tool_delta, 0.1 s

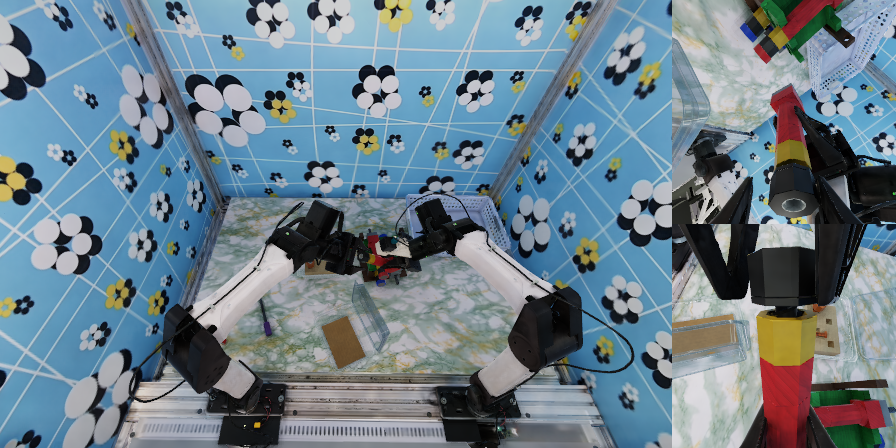R 134 687 429, -74 67 4, -12 -19 97, 26. L 68 630 403, 75 64 18, 25 -53 81, 42. Camera 896, 0 77 64, 100 0 0

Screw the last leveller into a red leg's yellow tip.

R502500500500501500474 L500508497497502500458
